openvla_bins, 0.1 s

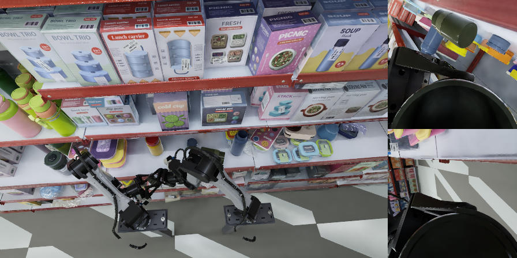R -192 260 1076, -86 21 46, 50 45 74, 81. L -207 268 1075, 86 -34 38, -49 -33 81, 93. Camera 1181, -2 -50 -87

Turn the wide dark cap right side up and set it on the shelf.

128 128 128 128 128 128 169 128 128 128 128 128 128 255
